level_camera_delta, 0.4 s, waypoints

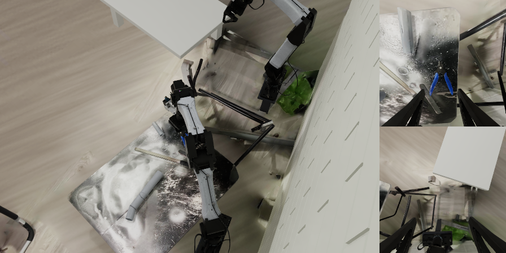R 169 1200 1258, -43 88 19, 41 0 91, 95. L -28 1429 825, -2 100 3, 76 -1 66, 61. Camera 1506, 0 87 50, 100 0 0

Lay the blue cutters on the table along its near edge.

L503576496496498497499
